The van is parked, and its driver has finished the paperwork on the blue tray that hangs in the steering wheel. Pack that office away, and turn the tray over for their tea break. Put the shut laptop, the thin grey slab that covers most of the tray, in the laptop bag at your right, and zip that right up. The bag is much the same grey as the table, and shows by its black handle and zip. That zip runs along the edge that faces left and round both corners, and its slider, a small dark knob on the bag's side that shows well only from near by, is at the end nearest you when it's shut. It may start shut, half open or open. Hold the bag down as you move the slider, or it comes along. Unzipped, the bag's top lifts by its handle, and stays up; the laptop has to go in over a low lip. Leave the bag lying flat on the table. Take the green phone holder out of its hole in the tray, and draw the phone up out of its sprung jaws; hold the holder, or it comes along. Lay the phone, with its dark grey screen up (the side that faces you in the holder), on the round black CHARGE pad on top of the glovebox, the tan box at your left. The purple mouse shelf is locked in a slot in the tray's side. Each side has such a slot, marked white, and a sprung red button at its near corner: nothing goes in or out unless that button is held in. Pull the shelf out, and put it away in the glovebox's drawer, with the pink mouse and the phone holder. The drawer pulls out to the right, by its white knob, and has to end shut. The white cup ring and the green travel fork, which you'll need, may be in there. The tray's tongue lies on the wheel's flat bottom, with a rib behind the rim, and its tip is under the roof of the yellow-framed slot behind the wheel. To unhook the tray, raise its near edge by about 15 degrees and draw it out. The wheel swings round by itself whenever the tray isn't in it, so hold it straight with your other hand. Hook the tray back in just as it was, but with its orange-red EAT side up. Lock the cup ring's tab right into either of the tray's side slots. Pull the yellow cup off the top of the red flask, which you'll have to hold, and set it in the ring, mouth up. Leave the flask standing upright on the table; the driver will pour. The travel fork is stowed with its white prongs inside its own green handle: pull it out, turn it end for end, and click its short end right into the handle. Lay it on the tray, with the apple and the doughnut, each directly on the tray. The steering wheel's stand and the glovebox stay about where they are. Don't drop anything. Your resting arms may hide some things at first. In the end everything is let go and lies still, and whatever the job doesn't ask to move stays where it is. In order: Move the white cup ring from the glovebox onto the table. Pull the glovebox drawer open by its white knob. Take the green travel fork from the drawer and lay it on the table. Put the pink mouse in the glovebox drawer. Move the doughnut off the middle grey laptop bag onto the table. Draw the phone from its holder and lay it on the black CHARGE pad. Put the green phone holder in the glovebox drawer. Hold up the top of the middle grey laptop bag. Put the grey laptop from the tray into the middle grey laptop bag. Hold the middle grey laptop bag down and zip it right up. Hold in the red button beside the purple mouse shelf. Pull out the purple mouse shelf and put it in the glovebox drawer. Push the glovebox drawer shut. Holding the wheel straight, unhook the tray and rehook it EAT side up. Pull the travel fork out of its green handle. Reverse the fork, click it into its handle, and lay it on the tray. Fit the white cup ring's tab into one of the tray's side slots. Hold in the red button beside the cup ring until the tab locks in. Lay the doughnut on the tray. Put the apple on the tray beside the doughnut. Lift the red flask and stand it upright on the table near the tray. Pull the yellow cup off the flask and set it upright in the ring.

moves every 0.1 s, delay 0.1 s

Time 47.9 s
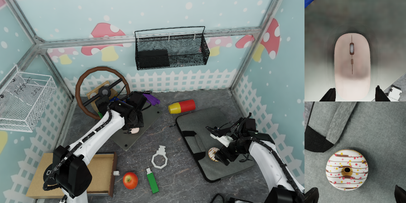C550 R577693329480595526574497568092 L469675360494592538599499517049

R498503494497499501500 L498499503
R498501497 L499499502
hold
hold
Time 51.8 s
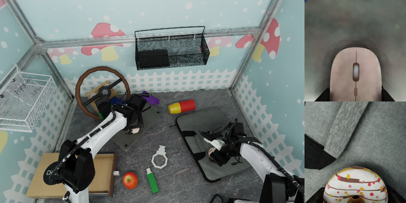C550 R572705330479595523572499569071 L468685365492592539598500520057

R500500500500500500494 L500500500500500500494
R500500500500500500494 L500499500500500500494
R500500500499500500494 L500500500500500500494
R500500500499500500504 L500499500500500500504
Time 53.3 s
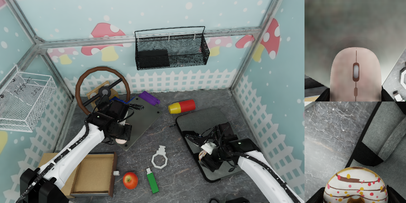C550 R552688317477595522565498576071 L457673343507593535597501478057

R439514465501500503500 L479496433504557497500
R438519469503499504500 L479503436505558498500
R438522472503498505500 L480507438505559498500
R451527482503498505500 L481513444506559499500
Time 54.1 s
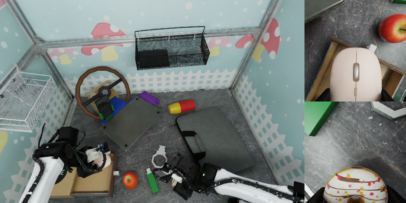C550 R523705296474596514550501587071 L432680310532593516537503407057

R493525505503501503500 L483531467502542497500
R496517504502501502500 L494532475500526495500
R496508503502501501500 L503529482499513495500
R494501504502501502500 L508518490500507496500
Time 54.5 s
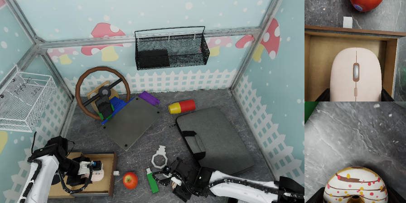C550 R524713295475596514550500586071 L425692300537593501505500400057

R495500504 L506507497501503497500
R496501503 L505500500502502497500
R496501503 L506499498501501497500
R496501503 L507498497501501497500
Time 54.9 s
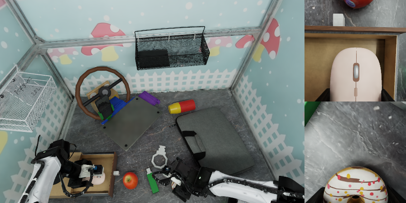C550 R523713296475596514551500586071 L425695300537593501502500400057

R497501503 L507498496500501497500
R497501503 L507498496500500497500
R498500502 L506498497
L505498497
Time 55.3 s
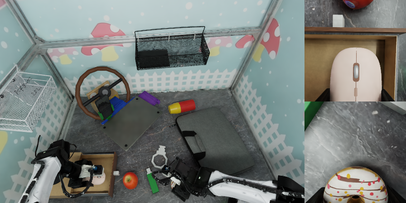C550 R523713296474595516551500586071 L425695300538593502502501400057

L503498498
L502499498
L501500498
hold
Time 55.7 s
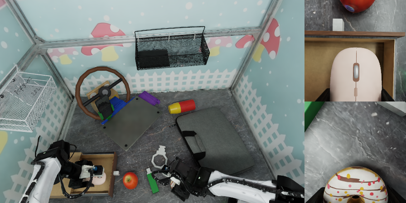C550 R522713297474595516551500586071 L426694299539592502502501400057

hold
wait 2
L499508502501500501500
L498517505503500502500
L498524505503500502500
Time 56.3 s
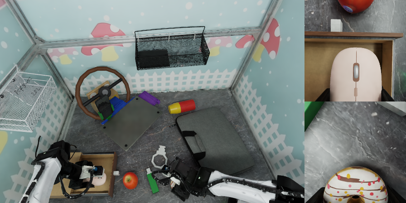C550 R522713297474595516551500586071 L427695299540592501502500400057

L497525507504500502500
L496524509504500502500
L496523510504500502500
L497522507502500501500
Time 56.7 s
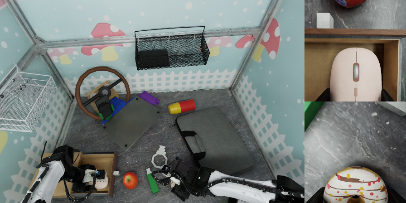C550 R522713297474595516551500586071 L427703297540592500502500400057

L498521504501500501500
L498514504
L497508506
L497504506
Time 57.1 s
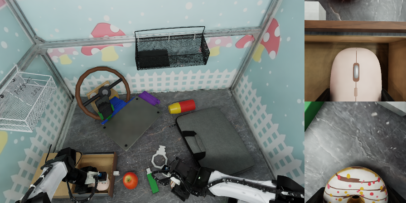C550 R522713297474595516551500586071 L428708297540592500502499400057

L497503505
L497503504
L497503504
L498502503
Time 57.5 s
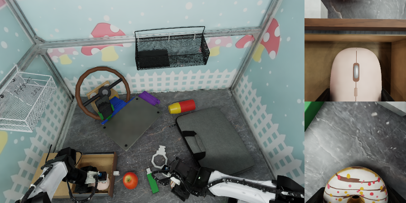C550 R522713297474595516551500586071 L427708298540592501502500400057

L498501502
L499501501
hold
hold
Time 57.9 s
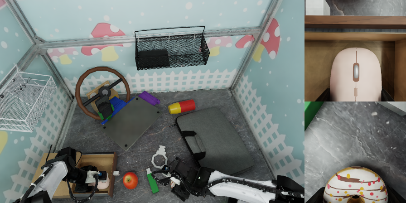C550 R522713297474595516551500586071 L427709298540592501502501400057

hold
hold
R501500499500500500516 L500500498499500500514
R501501499500500500516 L500500497498500500512
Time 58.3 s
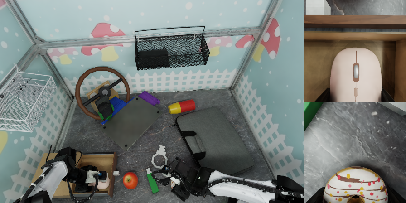C550 R523713296474595516551500586073 L427709298539592502502501400059

R504500498499500498511 L502495493496500499508
R507499496499500497500 L503490487494500498500
R508486497499501496500 L504471485493499497500
R507472498499502497500 L504453483492499496500
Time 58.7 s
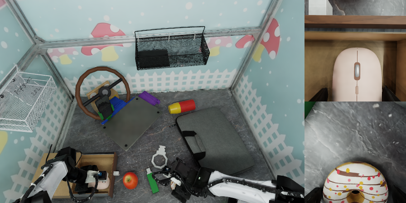C550 R524713295477596514551500586086 L427708298540592501502501400069

R489449511506507506500 L503438498497491497500
R472432523513511514500 L500433512502482497500
R451428533523518526500 L502439532509467495500
R437430539529524535500 L504446547515455492500
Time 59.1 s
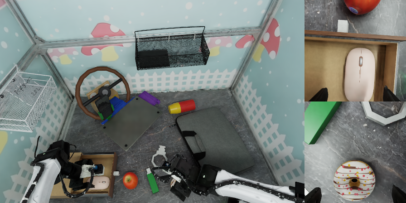C550 R520699298471593523555497583086 L427691301539592507511503401069

R432435539531527539500 L506455554519448490500
R430433541532529542500 L505458560523446491500
R433435539530528542500 L503459561526445490500
R436436536529526541500 L498462560527443490500
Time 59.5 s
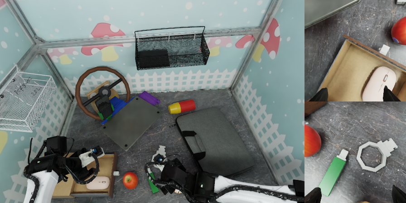C550 R502687306455571553571492570086 L430679313534585539553517417069

R446446529524521534500 L494461559527441490500
R455455523519516528500 L490457560530440490500
R471465515512511520500 L489454558531440490500
R483473509506506513500 L488453555533439490500
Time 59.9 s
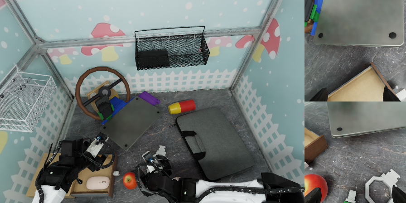C550 R488681312452548573581493558086 L436673326515574565584525452069

R490477506504504510500 L489453552533440490500
R491480505503503508500 L490454549533441490500
R492481505502503508500 L491449547534442491500
R492482504502502507500 L493444544536444491500
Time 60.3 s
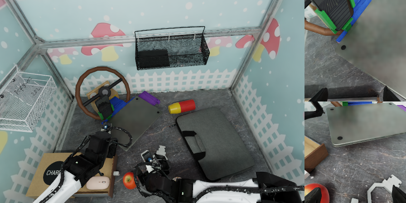C550 R486679313452544576583495556086 L441670340479561576596527505069

R492482504502502507500 L493444540536445492500
R492482504502502507500 L493451533533446494500
R493485504502502506500 L497455536530451495500
R496491503501501504500 L502456539529456497500
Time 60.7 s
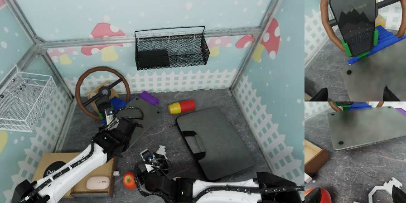C550 R485676314451541577584497555086 L445661353450547573586515549069

R498497501 L493468536522469499500
L482481530515482501500
L477488512508490503500
L481487507506494504500
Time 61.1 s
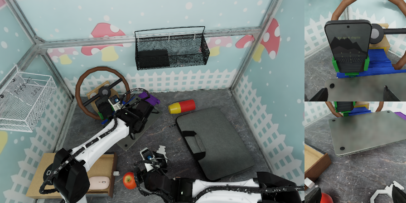C550 R484675314451539578584499554086 L446656366434540563569500572069

L491487504506496504500
L495487503506497504500
L495487503505497505500
L495488503505497505500
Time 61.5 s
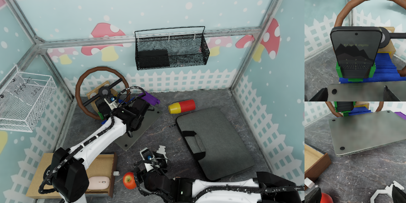C550 R484674315451539578584499554086 L444656367433540562568500574069

L496489503505498504500
L498491503504499503500
L499494502
L499497501
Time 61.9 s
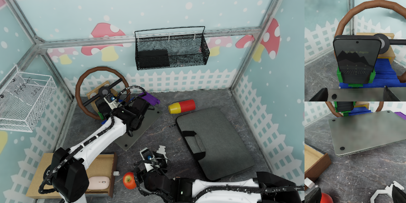C550 R484674315451539578584499554086 L444653367430535563567499575069

hold
hold
hold
hold
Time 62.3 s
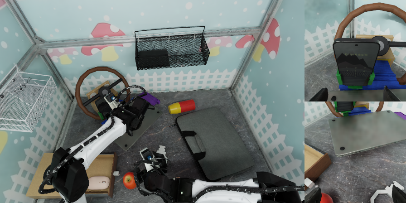C550 R484674315451539578584499554086 L444652367430534563567499575069

L497503507501501499523
L493506515502501499523
L487510520501501499512
L481512522
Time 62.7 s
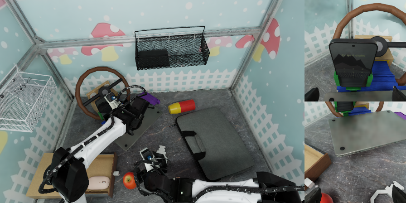C550 R484674315451539578584499554086 L443653370430533564567499574091

L480513522
L482515521499502498500
L483515518499502498500
L483516515498502498500
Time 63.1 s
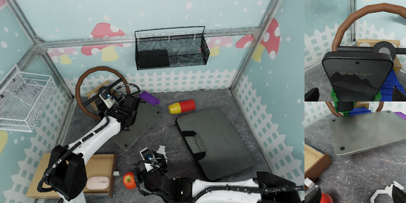C550 R484674315451539578584499554086 L434656376428531562565499576091

L490514511498502498500
L497511508499502498500
L503509506499503497500
L504509505499503497500
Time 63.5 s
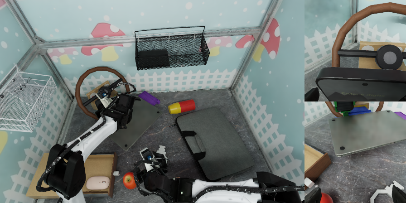C550 R484675315451539578584499554086 L431657377427531561564500577091

L504510504498503497500
L504510504498503498500
L503509503498502498500
L502508502
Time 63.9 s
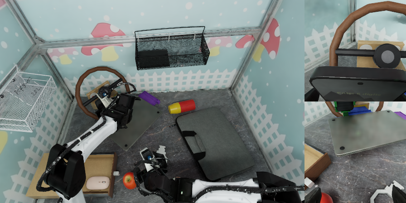C550 R484675314451539578584498554086 L431658378429533562565499576091

L501505501
hold
hold
hold
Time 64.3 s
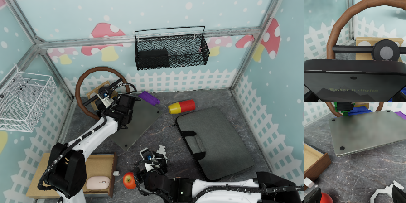C550 R484675314451539578584498554086 L432660379430534562566500575091

R500500500500500500465 L499499499500500500460
R500500500500500500465 L499499499501500500460
R500500500500500500481 L499500498500500501460
L499501498499500501460
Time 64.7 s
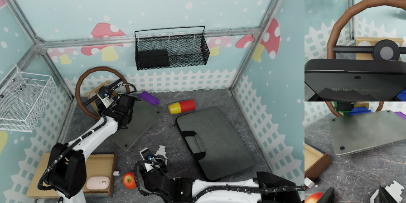C550 R484675314451539578584498554052 L432660379429534562566500575071

L498493496497500501460
L498485495496500501460
L498473495496500501490
L497462495496500502490
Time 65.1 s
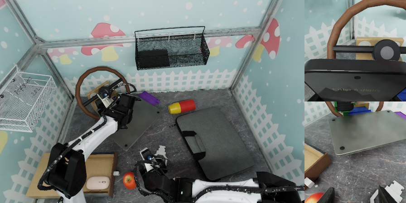C550 R484675314451540578584498554051 L432660378430535562566500575071

L496454492496499502490
L496452489496499502490
L506461477491500496490
L516471466486501489490
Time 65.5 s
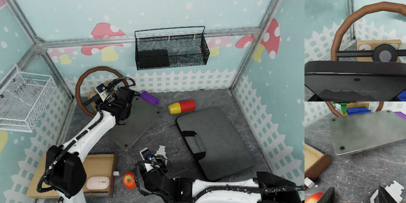C550 R484675314451540578584498554051 L432651377431540560567505574071

L531486456482503482490
L542501449478506478490
L548513446476508477490
L548515448476508476490
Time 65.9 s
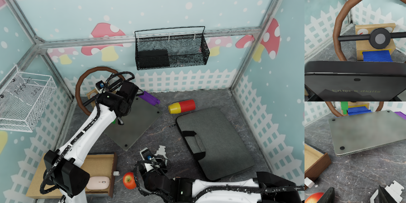C550 R484675314451540578584498554051 L441646367443561555572504569071

L546515454479507477490
L545513460482507477490
L541517464484507479490
L539520468486507481490
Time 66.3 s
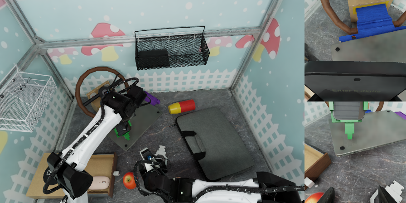C550 R484675314451540578584498554051 L455654354464583542579503561071

L528519472489506486490
L520514474492505490490
L511499484498503492490
L506486492503501494490
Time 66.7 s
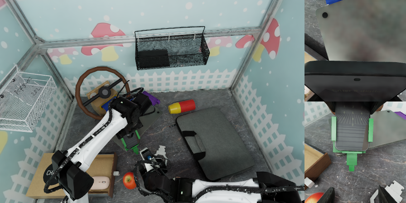C550 R484675314451540578584498554051 L463666346475593527583506556071

L503480497506500495490
L501480498506500497490
L500480498506500497490
L500481498505500497490
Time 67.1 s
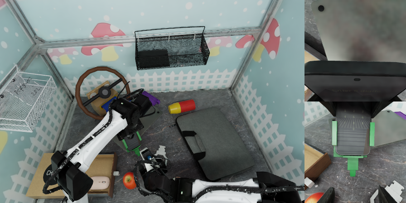C550 R484675314451540578584498554051 L464666345477594526583505556071

L500483498505500498490
L500488499504500499490
L501493501
L500497502
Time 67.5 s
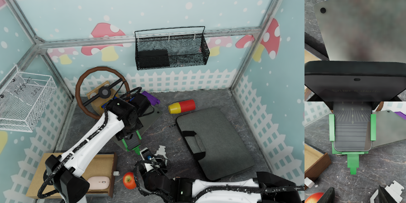C550 R484675314451540578584498554051 L465662344480593530583500555071

L498498502
L498500502
L498501501
L498501501
L498501501
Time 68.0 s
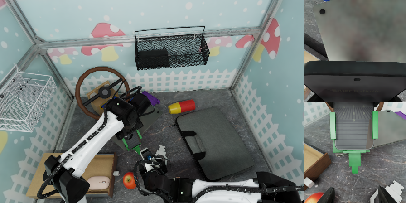C550 R484675314451540578584498554051 L465661344480593531583499556071

hold
hold
hold
hold
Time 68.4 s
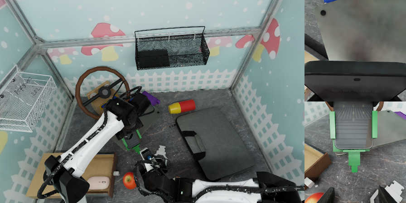C550 R484675314451540578584498554051 L465661344480593532583499556071

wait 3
R493501506501499501500
R486502512501498502500
R480504519501498502500
R478504525502499502500
R479503525502499502500
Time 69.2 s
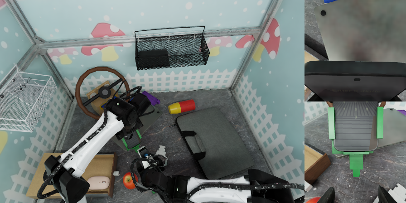C550 R481678318451541577584498554051 L464661344480593532583499556071

R481504524502498502500
R485505522502499502500
R487506521502500501500
R491502513
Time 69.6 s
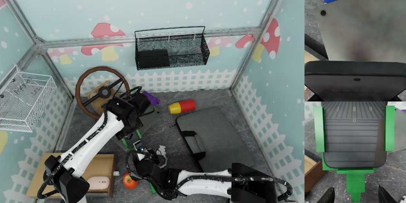C550 R476681326452541577584498554051 L464661344480593532583499556071

R494497507
R497494503
R497494503
R498495503
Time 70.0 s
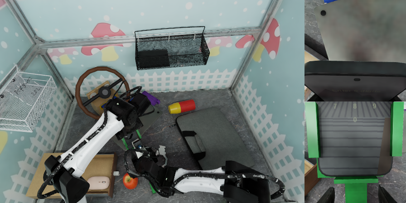C550 R475683328452541577584498554051 L464661344480593532583499556071

R498495503
R499496503
R500498502
hold
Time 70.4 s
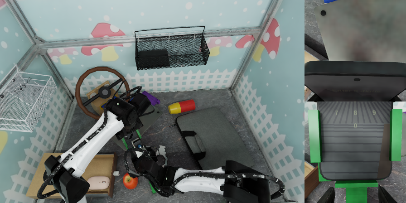C550 R474681329451539578584498554051 L464661344480593532583499556071

hold
hold
hold
hold
R501501500499500500460
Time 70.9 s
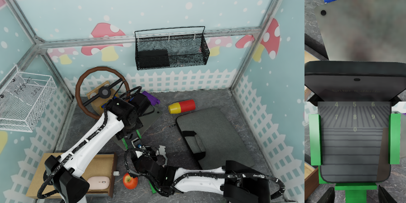C550 R474681329451539578584498554051 L464661344480593531583500556071

R501502499499500499460 L500501501
R501501500500500500469 L500501500499500500490
R500500500500500500480
R503503496500501501480 L499499501498501500490
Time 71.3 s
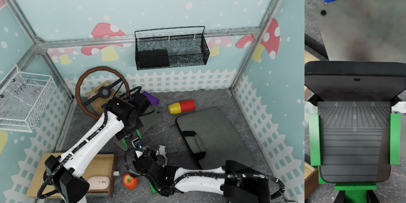C550 R474681329451539578584498554022 L464661344479593531583500556071

R506507492500501502480 L497497503
R510512488 L496494505
R513517485 L494490507
R515520481 L490485510
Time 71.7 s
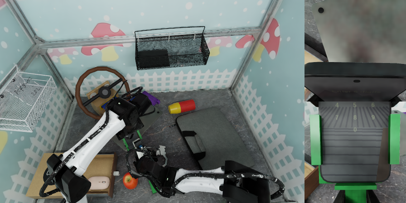C550 R475682328450537578584500554022 L466662344480594528584501554071

R517523479 L486481513503500502490
R520530477499501495490 L483477518506499502490
R522539474497500491490 L481474523509498502490
R520537478496499490490 L480475523510498502490
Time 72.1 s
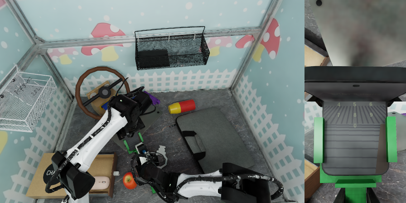C550 R477684324449533579584503554022 L466662344481595523584504554071

R515525486497500492490 L486481516508499502490
R511517493498500494490 L492487511506499502490
R511516494498501494490 L493488510506499502490
R511516493498500494490 L493488510506499502490
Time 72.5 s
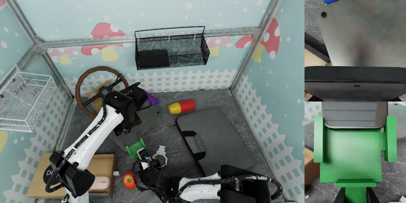C550 R478688321449535578584501554022 L463659346481595525584502555071

R511516493498500494490 L493488510506499502490
R510515494498500494490 L493489509506499502490
R507510497498500495490 L494491506504499501490
R498496501
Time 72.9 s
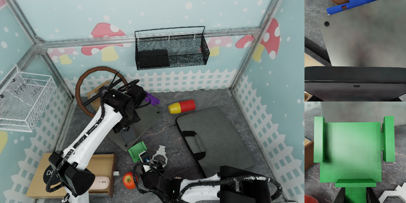C550 R482694319452541577584496555022 L461656349478593530583501556071

R494488502501501505490 L505501496
R493486502502501506490 L506502496499501497490
R493486502502501506490 L506502496499501497490
R493486503502501506490 L505502496499501497490
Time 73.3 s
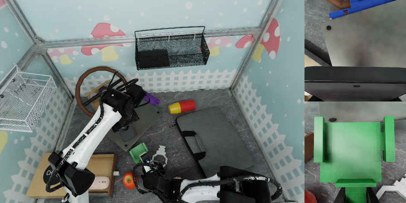C550 R483695319453543577584495555022 L460656350477592531583501556071

R494488503502501505490 L504502496
R496491502501501503490 L502501496
R499495501 L501500497
L501498498
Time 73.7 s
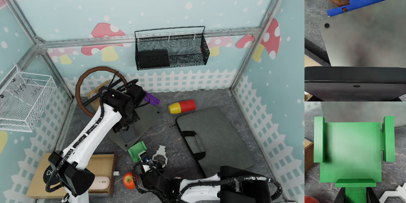C550 R481692319451540578584498554022 L461657350479593530583501556071

L500498499
hold
hold
hold
